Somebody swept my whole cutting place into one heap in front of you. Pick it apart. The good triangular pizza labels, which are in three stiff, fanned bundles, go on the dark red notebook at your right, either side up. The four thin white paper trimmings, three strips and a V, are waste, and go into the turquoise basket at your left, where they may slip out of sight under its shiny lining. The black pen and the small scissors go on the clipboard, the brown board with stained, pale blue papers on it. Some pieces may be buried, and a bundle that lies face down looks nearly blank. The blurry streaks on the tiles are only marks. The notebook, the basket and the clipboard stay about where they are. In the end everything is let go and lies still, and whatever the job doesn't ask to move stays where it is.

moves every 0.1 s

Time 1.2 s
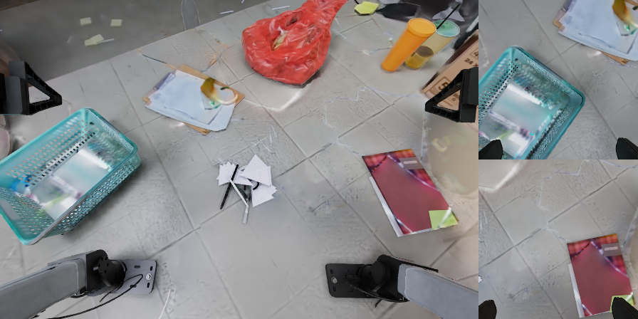C565 R590567301500587549600500499092 L414566303501587550600499499092

L512508498498498499494
L523515495496496498494
L531520493494493497488
L531518492496489497490
L529517493497487497495
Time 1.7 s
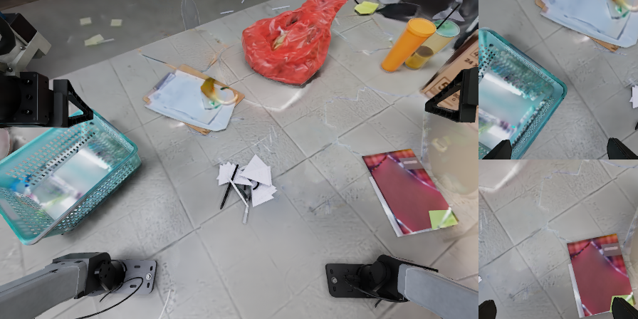C565 R590567301500587549600500499092 L426574300504591541600496499078

L529518493496485497490
L529518493496485497490
L528518494496485497495
L528519495496485497490
L530520496496484497491
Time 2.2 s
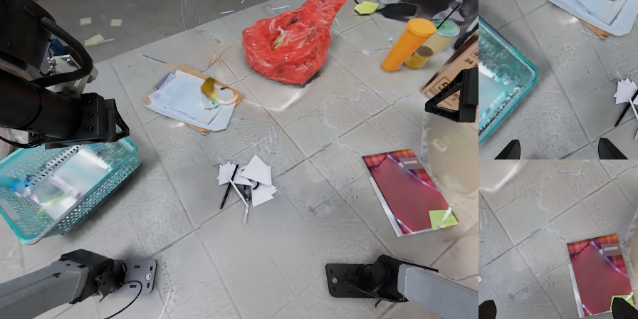C565 R590567301500587549600500499092 L440583296503594534599493510062

L530522496495485498495
L530523497495485498490
L531523497495485498490
L531523497495485498500
L531523496495485498491
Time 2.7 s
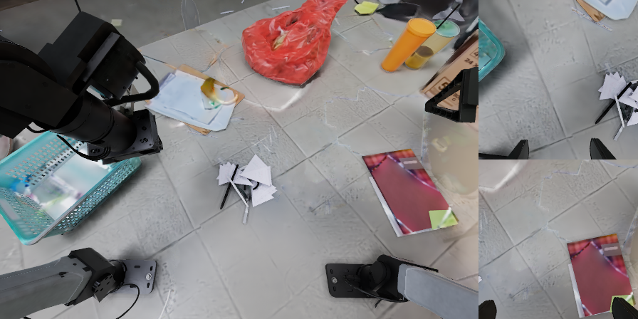C565 R590567301500587549600500499092 L455592293502597525597492522048

L532524496495485499491
L532523495495486499495
L532524495495486499490
L533524495495486499490
L533524495494486499495
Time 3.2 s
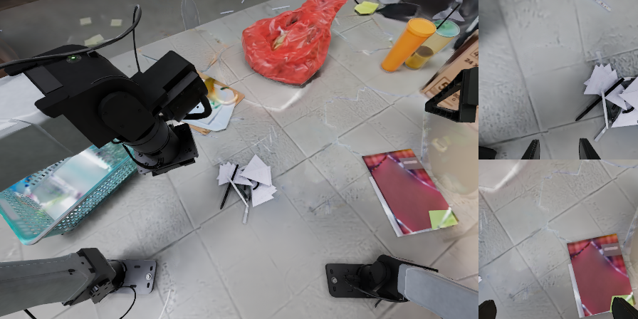C565 R590567301500587549600500499092 L469602291500599516594495534033

L535524494494487498491
L537522495494487497491
L539519494494487496495
L541518495495487496500
L543517496495487496500
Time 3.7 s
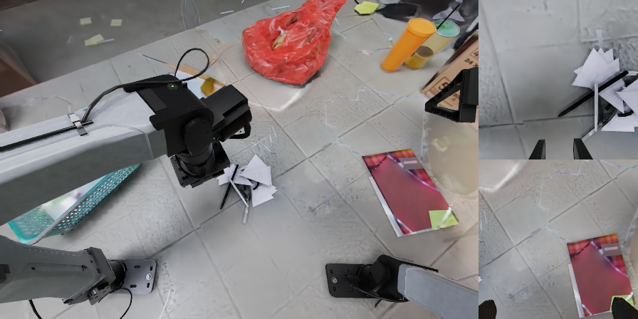C565 R590567301500587549600500499092 L481614287496600506589501546024

L543517496495488496500
L539519497496489496500
L534519498497491496500
L528517498497492496500
L525513499498493496500
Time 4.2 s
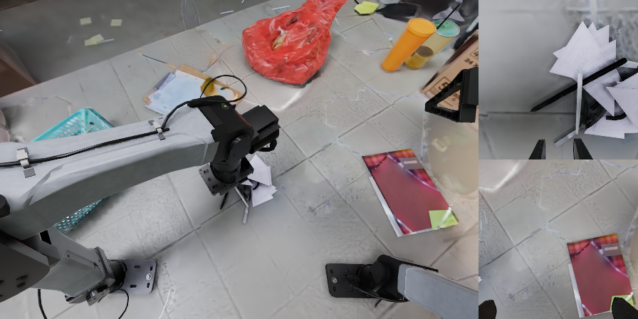C565 R590567301500587549600500499092 L492624285496600500584503555024

L522510500498494497500
L518508501500496497500
L515507501500497497500
L512507501500498497500
L509509500
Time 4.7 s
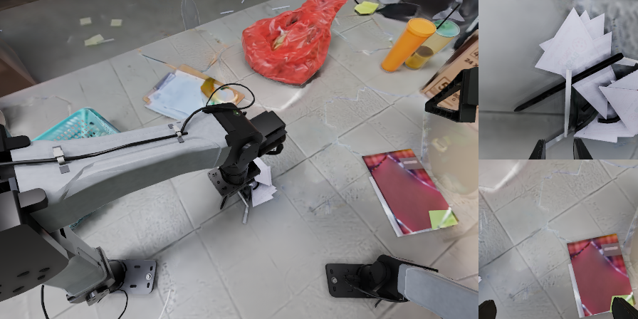C565 R590567301500587549600500499092 L497627285499600499582502557024

L508510499
L506511497
L504512496
L503510496
L502508497
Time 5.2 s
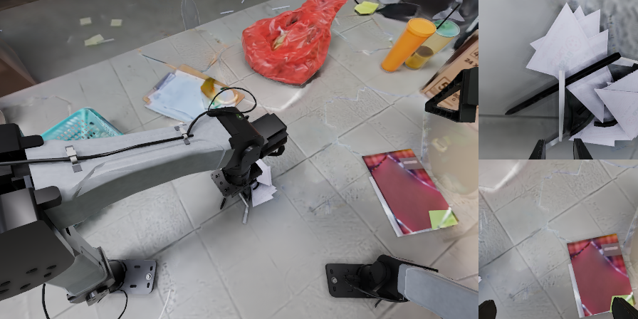C565 R590567301500587549600500499092 L498629285500600499582501558024

L502506497
L502505497
L502505497
L502505497
L502505497
L501503498
hold
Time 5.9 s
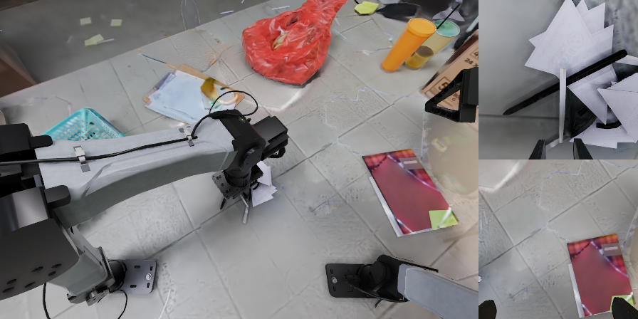C565 R590567301500587549600500499092 L498631285499600498581502558024

hold
hold
L501509500
L501519500
L499522499
L497519498
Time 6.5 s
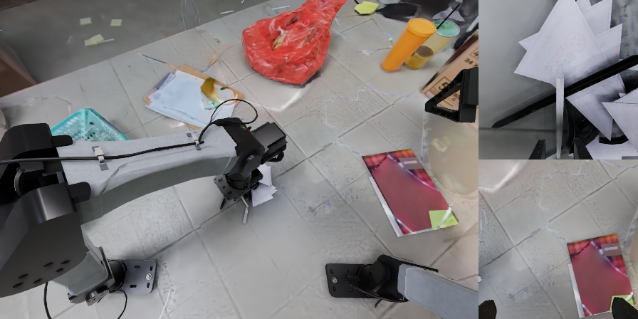C565 R590567301500587549600500499092 L499636285500600498581501558024

L498509499
L499503500
hold
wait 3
L500504500
L500508500
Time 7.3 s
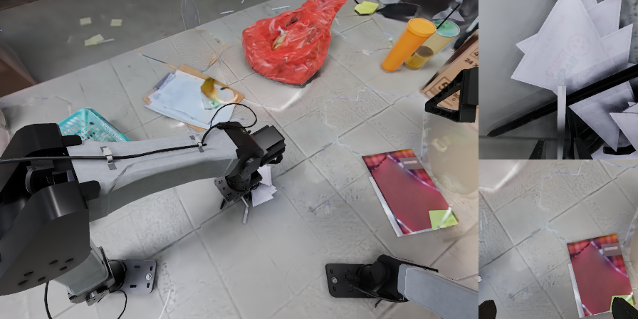C565 R590567301500587549600500499092 L499638285500600499581501558024

L499507500
L498505500
L499501500501500500495
L499501500501500500495
L498501500500500501494
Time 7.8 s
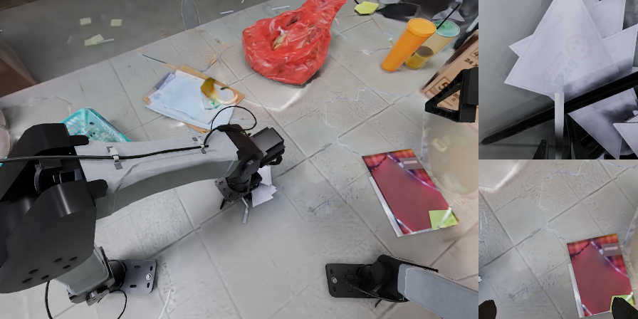C565 R590567301500587549600500499092 L499640285500600499581500558019

L498500499500500501494
L498500499500500501494
L498500499500500501494
L498500500500500501495
L499500500500500501495
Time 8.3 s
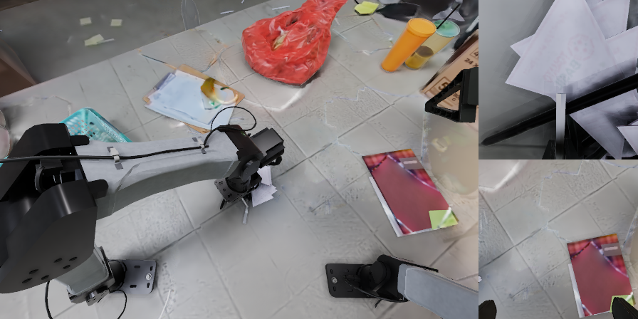C565 R590567301500587549600500499092 L499640285500600499581501558007

L500500501501500500495
L500499501501500500495
L500499501501500500496
hold
L500499502
L500494501501500500507
L500489501
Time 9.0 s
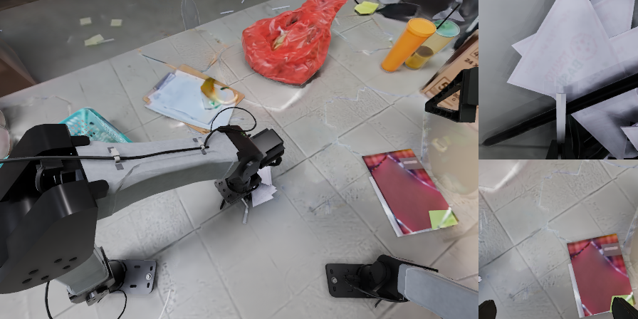C565 R590567301500587549600500499092 L498640284499600498581502558005

L501479502
L504469504
L509450507503500496500
L512435509504500494500
L514446510505500492500
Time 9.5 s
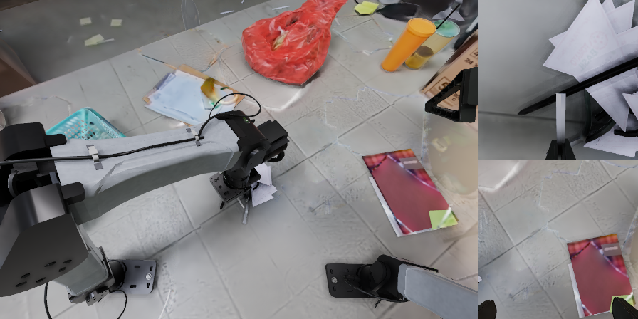C565 R590567301500587549600500499092 L496629283494600495581508558005

L514464510506500491500
L508481506504500495500
L505486504503500496500
L505486504503500496500
L506486504502500496500
L506487504502500496500
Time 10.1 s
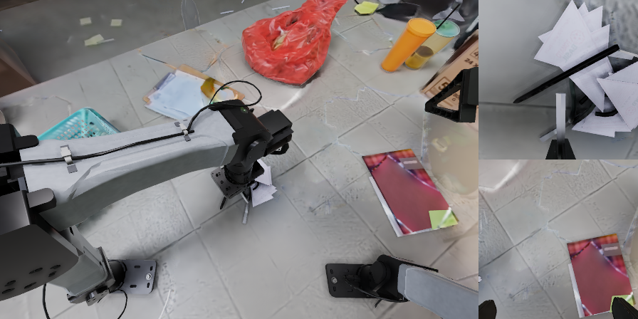C565 R590567301500587549600500499092 L498625284497600498581503558005

L504489503502500497500
L502494501
L501498501
hold
hold
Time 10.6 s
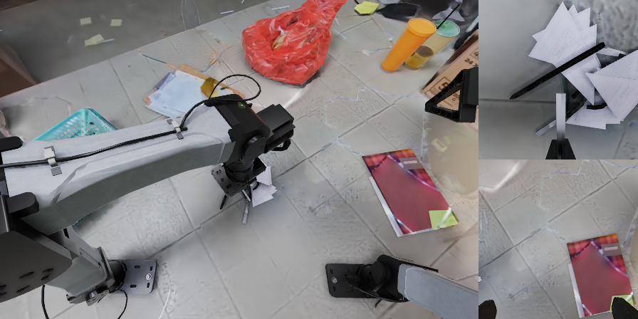C565 R590567301500587549600500499092 L499622285500600499581501558005

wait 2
R489509500497496498500 L487496501500503500500
R478517500494492497500 L474491502500506500500
R470524499492488495500 L461487501499509500500
R470525500492488495500 L453488503499510501500
R472524501493489494500 L454492502498511502500
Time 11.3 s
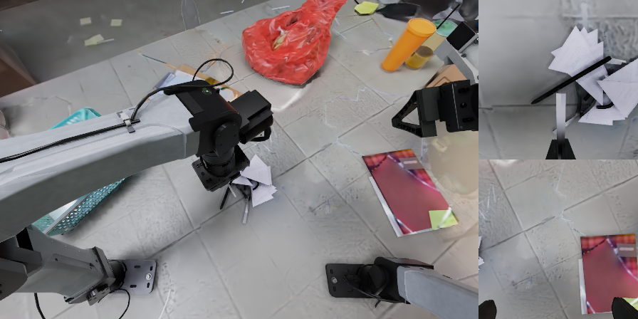C565 R579575300496592540599497515092 L489616286502600501585498553005

R472524502493489494500 L455494500498512502500
R471526502492489495500 L454495500498513502500
R472526502492490495500 L455495500498512502500
R471526503493490496500 L455497500498513502500
R470527503493490496500 L454499500497513502500
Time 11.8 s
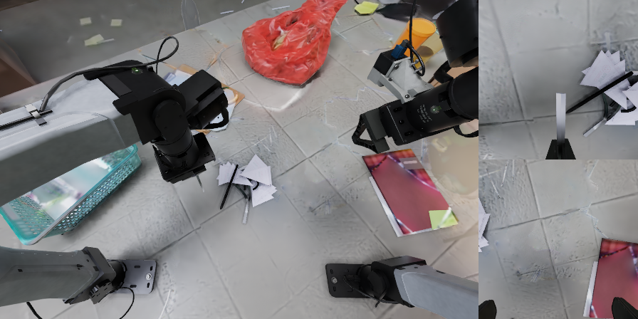C565 R566585299495596529593494535092 L472610288502600502590498544005

R470526502493490497500 L454501499497513502500
R470527501492489497500 L454502499497514502500
R469527502492488498500 L454504498497515502500
R469526502493488498500 L456505498497514502500
R467527501492487499500 L455507498497515502500
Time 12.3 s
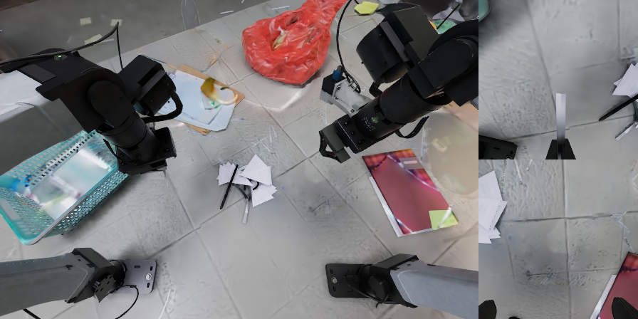C565 R553596300495598517586496551092 L454607290501600502594498534005

R466527500492485499500 L455508498497515501500
R466527500492485500500 L456508497496515501500
R465527499492484501500 L456508496496515501500
R463527499492484502500 L456509496496516501500
R463526499492484503500 L458509496496515501500
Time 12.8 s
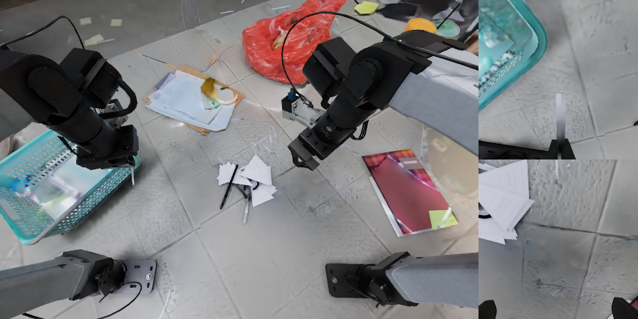C565 R541608300495600504574501567092 L436607292501600502597499523005

R462526499492484504500 L458509496496516500500
R461524501493484505500 L457509496497516500500
R461522502494484506500 L459509496497516500500
R462523503495485506500 L460509496496516500500
R463525504495485507500 L459509496496516500500
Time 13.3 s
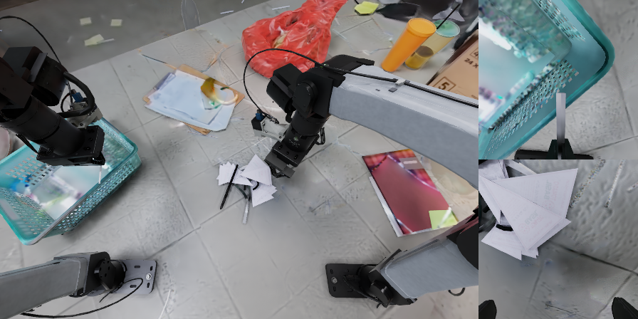C565 R529621299493599491559511580092 L418607293500600502599500511005

R465526503495486507500 L459509498496516499500
R473523503497490506500 L459510501497516499500
R480518503499494505500 L458509504498516499500
R485515502500497504500 L459507505498516499500
R490512499 L461515507499516499500
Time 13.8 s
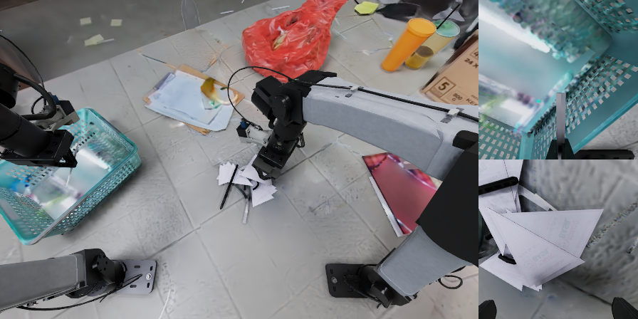C565 R522629301490599489551515585092 L401609292500600499600500499005

R494510496 L462523507499516499500
R495507496 L465527504499514499500
R495506496 L475536501498511499500
R495506497 L484544499498508498500
R495505496 L492551494495506497500
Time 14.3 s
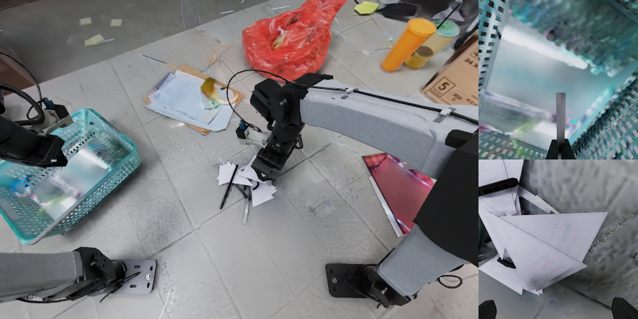C565 R521630300490599488551516585092 L388618296497600503599503487005

R496504497 L497553491494503496500
R497502498 L500552491495502496500
R499501499 L502543490495501496500
L503535489495501496500
L503524490496501497521
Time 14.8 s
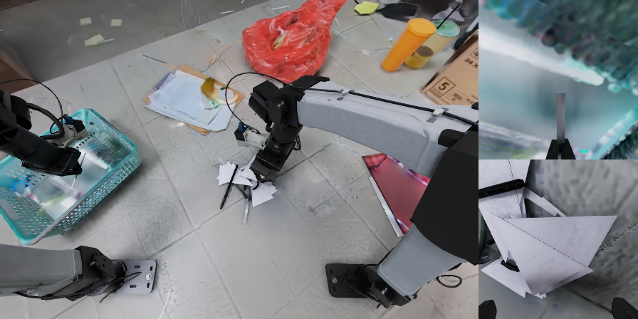C565 R520631299489598486550517585092 L387631296498600502599502485009

L502519490497501497521
L502515491497500497512
L502513491497500497500
L502500492497500497500
L502487492497500497500
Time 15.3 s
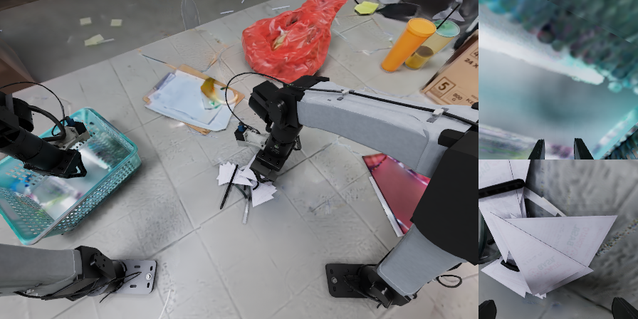C565 R520631299489598486550517585092 L388632294499600499599500485025

L500472495498500498500
L496463503
L495464504503500501500
L496477503
L497483501
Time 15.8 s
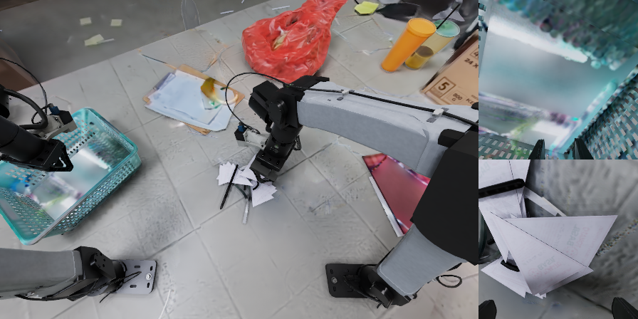C565 R520631299489598486550517585092 L388619294500600498599500485025

L498485500
L497483501
L497485502
L497488501
L497490500
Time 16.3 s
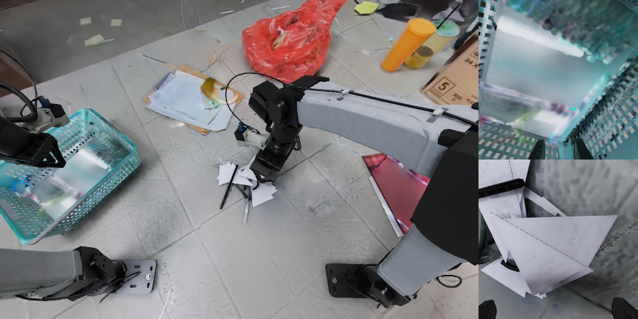C565 R520631299489598486550517585092 L388613294500600498599499485025

L497490500
L497490500
L497490501
L497493500
L497496500
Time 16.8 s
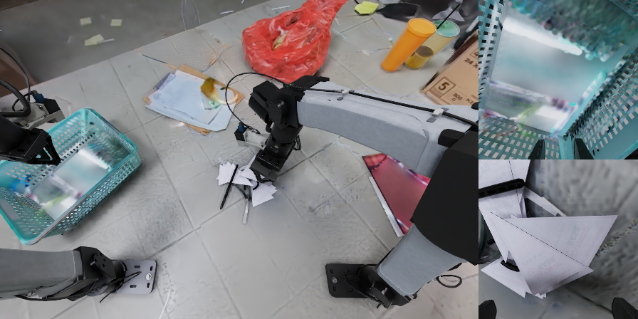C565 R520631299489598486550517585092 L388610294500600498599500485025

L498499500
L498499499
L498499500
L498499500
hold
hold
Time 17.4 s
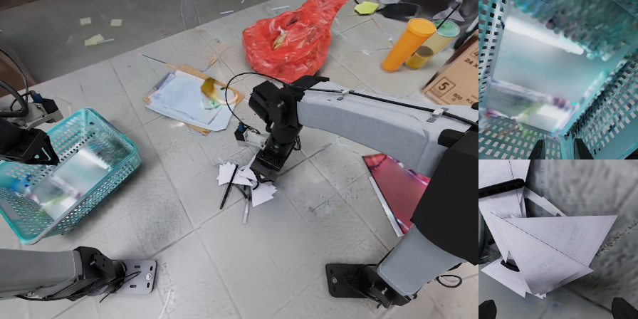C565 R520631299489598486550517585092 L388609294500600498599500485025

hold
hold
R497509501
R494518500
R495521498
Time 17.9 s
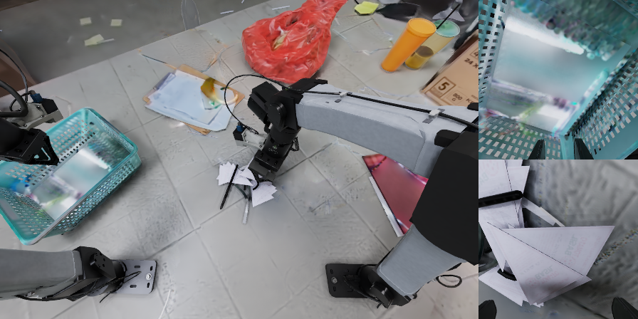C565 R519633300487599489549516586092 L387609294500600498599500484025

R499523496498501498500
R501516497498501498500
R502509498498502498500
R501506499
R500505499
R501505499
R500505499
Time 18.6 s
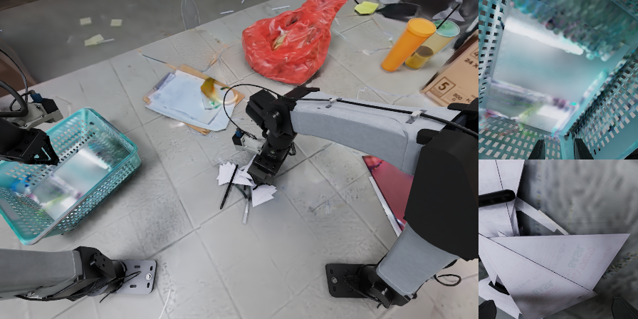C565 R519637299488599487549517585092 L388609294500600498599500484025

R501504500
R500502500
R500505501
R500509501
R500509500
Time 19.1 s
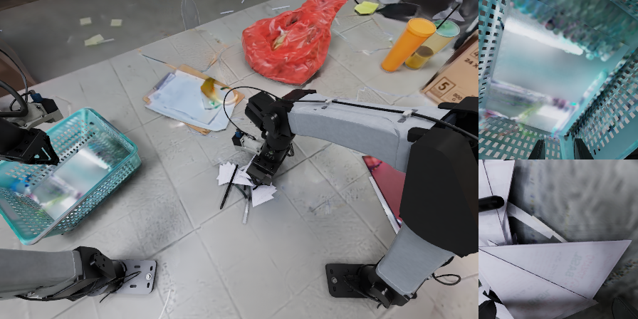C565 R518639300488599487550517585092 L388609294500600498599500484025

R502507498
R502503499500499499495
R502503498500499499495
R502503498499499500494
R501503498499499500494
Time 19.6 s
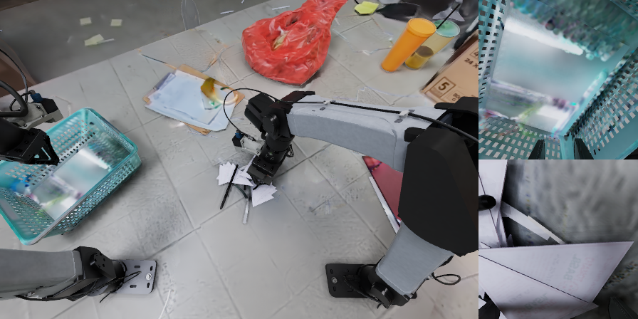C565 R518640300489599488551516585085 L388609294500600498599500484025

R501503498499499500494
R501502498499499500494
R501502498499499500494
R500502498499500500494
R500502498499500500494
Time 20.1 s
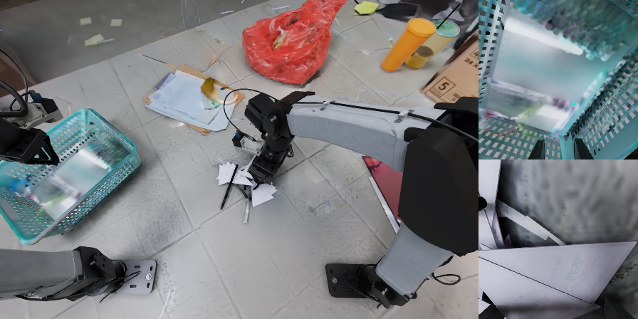C565 R519640300489599488551516585078 L388609294500600498599500484025

R500501498499500500495
R500501498499500500495
R500496498499500500507
R500491498
R500482498
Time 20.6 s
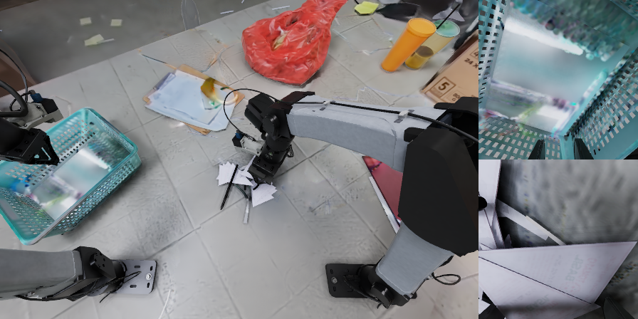C565 R519640299490599487551516585078 L388609294500600498599500484025

R499472499
R496453504
R491435511505500504500
R487442516508500507500
R488457516510500508500
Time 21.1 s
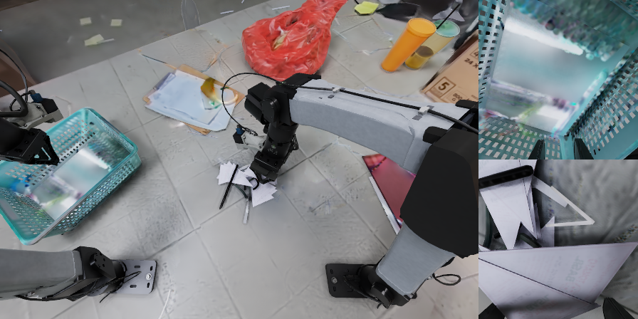C565 R520630297493598481551520584078 L388609294500600498599500484025

R492470512508500506500
R494474510507500505500
R493474510507500505500
R493474511508500505500
R494477509507500504500
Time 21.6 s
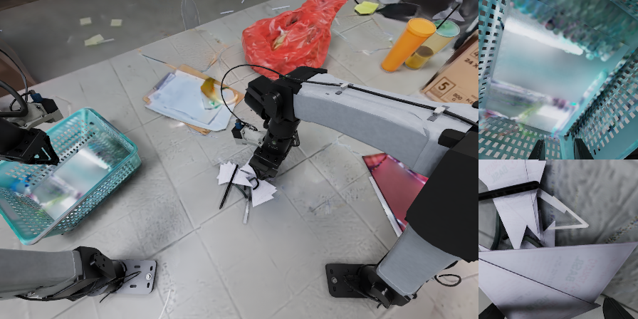C565 R519626299490598485551518584078 L388609294500600498599500484025

R497485506505500503500
R499494503
hold
hold
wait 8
R515501497500501499500 L514500499501501500500
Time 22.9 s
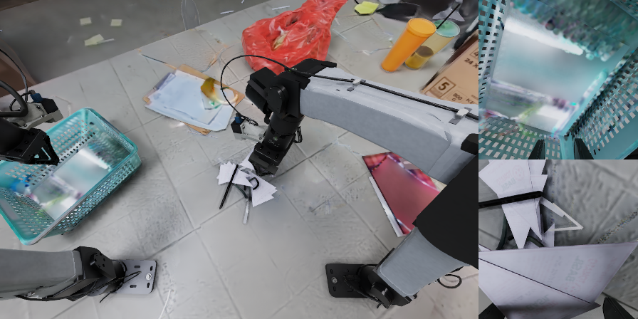C565 R518623300489599488550516585078 L388609294500600499599500484025

R529501494 L528500498501502499500
R542501489500502498500 L542501495501502499500
R547500491501503498500 L549506494499502498500
R545502491502502498500 L549509493499501497500
R545504490501501498500 L547510493499499497500
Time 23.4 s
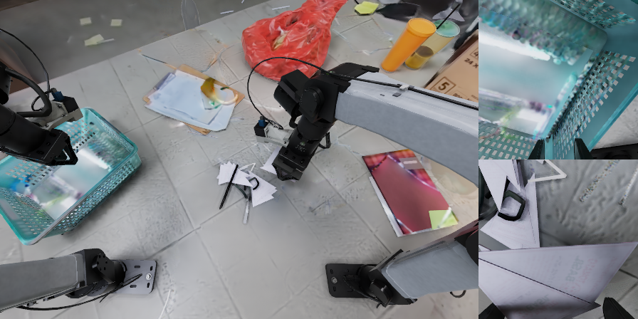C565 R534622296490599489554515583078 L403607293499600503598501478025

R546505489501501498500 L547509493499499497500
R545504490501501498500 L547509494
R545504490501501498500 L547509494499499498500
R545505489501501498500 L546509493
R545506488501500497500 L545509493499498498500
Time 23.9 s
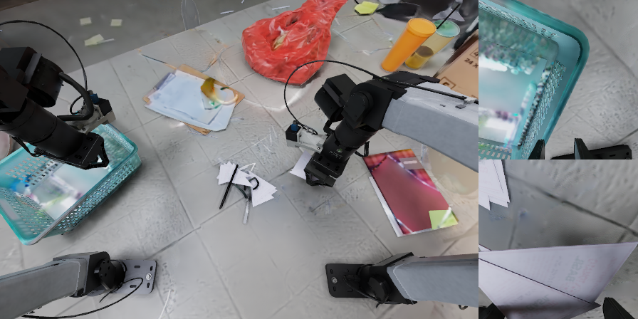C565 R552621293492599491558512581078 L422607292501600505596500474025

R545506488501500497500 L545510493499498499500
R545506488 L545510492498498499500
R545506488500500498500 L543511492498497499500
R544506487500499498500 L542512492498497500500
R544507485500499498500 L542514492498497500500
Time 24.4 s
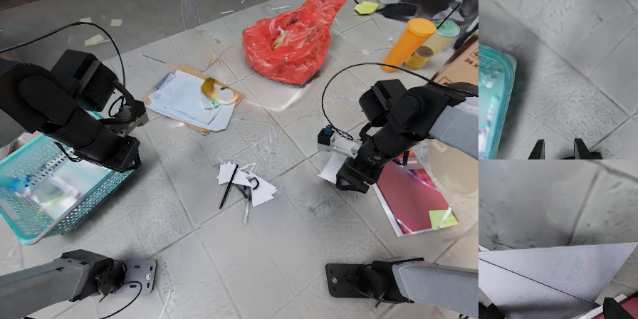C565 R570621290494600494561508579078 L441607291504600508595499470025

R543507484500499498500 L541516492498497501500
R543507485499499498500 L540519492497497502500
R543507485499499498500 L539523492497498503500
R542508484499498498500 L538523493497498503500
R542508483499498498500 L537524493498498503500
